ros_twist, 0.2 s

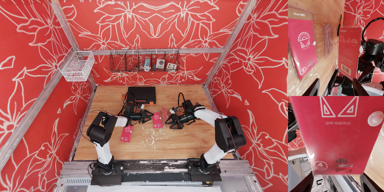R 243 -107 121, -15 83 -53, -2 -54 -84, 80. L 319 19 108, 14 -94 -30, 6 -29 95, 55. Camera -131 61 897, 64 1 -77, -1 -100 -2

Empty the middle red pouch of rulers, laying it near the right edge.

right_twist: {linear: {x: -0.003, y: -0.001, z: 0.000}, angular: {x: 0.00, y: 0.00, z: 0.00}}
right_gripper: {position: 0.077}
left_twist: {linear: {x: 0.000, y: 0.000, z: 0.000}, angular: {x: 0.00, y: 0.00, z: 0.00}}
left_gripper: {position: 0.055}
